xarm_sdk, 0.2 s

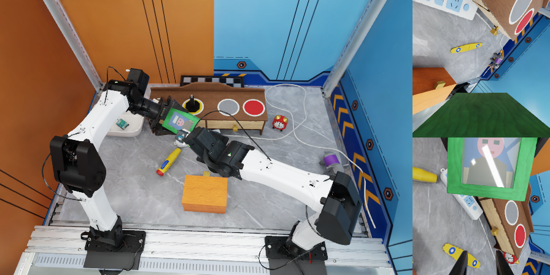R 288 -6 222, 75 16 -64, 64 -39 66, 31. L 356 97 232, 0 -81 -59, 56 -49 67, 85. Camera -134 -26 905, 54 4 -84, 4 -100 -2
right.set_servo_cartesian([288.2, -5.9, 221.8, 134.2, -23.1, 80.8])
right.set_gripper_position(279)
left.set_servo_cartesian([355.7, 97.1, 231.5, 131.2, 26.9, 21.8])
left.set_gripper_position(768)

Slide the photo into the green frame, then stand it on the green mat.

right.set_servo_cartesian([288.3, -5.9, 219.6, 134.4, -22.5, 80.4])
right.set_gripper_position(267)
left.set_servo_cartesian([387.9, 130.8, 213.2, 144.1, 14.2, 29.9])
left.set_gripper_position(390)
